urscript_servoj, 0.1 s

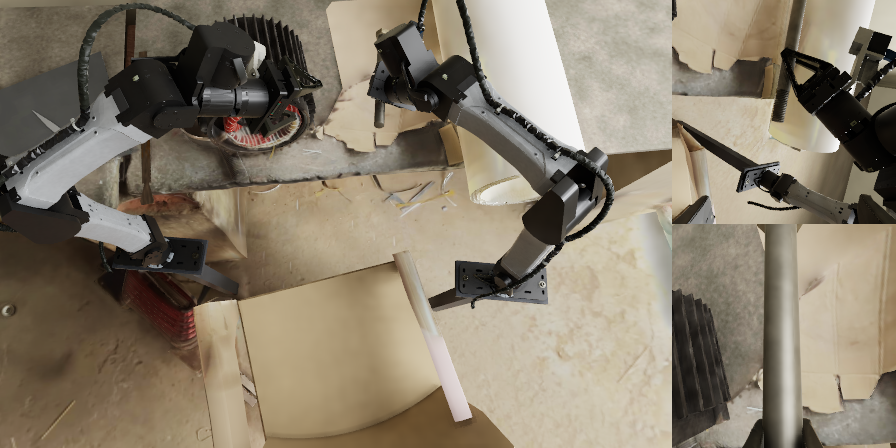R joints 47 103 98 -48 11 51, 346 -78 219, 54 30 -78, -3 -93 -38, 20. L joints -56 83 96 -51 4 -86, 218 61 345, 40 -69 -60, 28 -54 80, 80. Camera -159 -24 947, 27 2 -96, 8 -100 0
servoj([0.8167, 1.7924, 1.7021, -0.8323, 0.1853, 0.8948]) # right
rq_move(199) # right
servoj([-0.9720, 1.4437, 1.6827, -0.8891, 0.0628, -1.5000]) # left
rq_move(36) # left

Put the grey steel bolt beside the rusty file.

servoj([0.8585, 1.7101, 1.6703, -0.7773, 0.0484, 0.9600]) # right
rq_move(255) # right
